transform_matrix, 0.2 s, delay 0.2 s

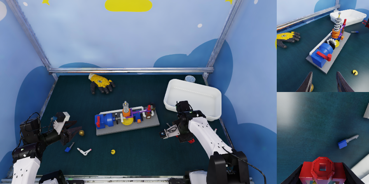R 241 -284 82, 16 -2 -99, 96 23 15, 63. L 233 234 198, 65 -66 -38, -71 -70 -1, 42. Camera -125 -58 883, 64 -1 -77, -1 -100 0
right matrix: -0.221 0.962 0.163 0.241 0.973 0.228 -0.025 -0.284 -0.061 0.153 -0.986 0.082; gripper: 0.063
left matrix: 0.259 -0.713 0.652 0.233 -0.276 -0.701 -0.658 0.234 0.926 -0.009 -0.378 0.198; gripper: 0.042

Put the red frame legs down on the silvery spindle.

right matrix: -0.086 0.960 0.266 0.285 0.969 0.019 0.247 -0.220 0.232 0.279 -0.932 0.133; gripper: 0.022
